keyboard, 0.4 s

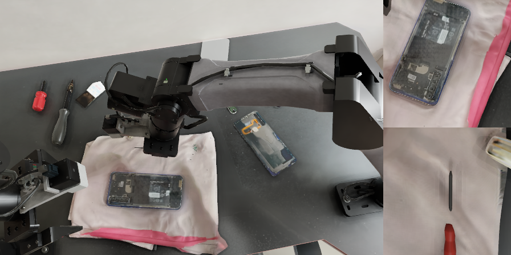R -73 627 249, -20 98 1, 6 1 100, 34. L -200 505 102, 56 81 17, 30 -1 -95, 92. Camera 667, 0 91 42, 100 0 0

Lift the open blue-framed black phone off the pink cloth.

R> d32 r47 s13 q2 j19 z58
